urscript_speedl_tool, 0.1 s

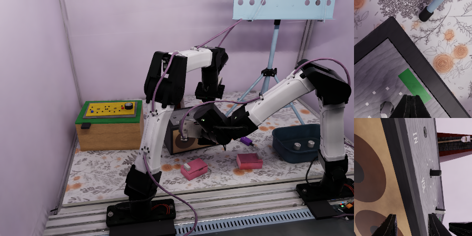R 79 545 843, -33 37 87, 4 -91 41, 22. L 134 526 965, 11 94 33, 95 0 -31, 0. Camera 688, 0 52 85, 100 -1 0

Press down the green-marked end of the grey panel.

speedl(in_tool([0.061, 0.002, 0.014, -0.09, 0.08, -0.09]), a=5) # right
rq_move(198) # right
speedl(in_tool([0.000, 0.000, 0.000, 0.00, 0.00, 0.00]), a=5) # left
rq_move(255) # left
